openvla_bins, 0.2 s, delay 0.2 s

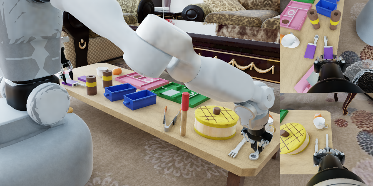R 408 201 942, 33 68 66, 73 26 -63, 13. L -408 -71 1570, 28 94 18, -51 31 -80, 52. Camera 733, 1 -93 -37

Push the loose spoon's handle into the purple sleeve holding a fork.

110 97 132 124 117 122 0 123 100 100 130 128 126 28
